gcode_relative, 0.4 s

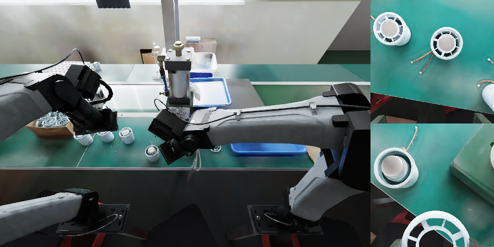R 197 61 112, 38 29 -88, 59 -80 -1, 56. L 242 300 181, 35 9 -93, 18 -98 -2, 75. Camera -79 11 565, 67 0 -74, 1 -100 0

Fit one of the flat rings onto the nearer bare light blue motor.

T1 G91 G1 X9.3 Y29.7 Z-1.8 A0.8 B-0.2 C0.1 S44.8
T2 G91 G1 X2.5 Y44.9 Z15.5 A0.1 B-1.0 C-2.8 S75.6
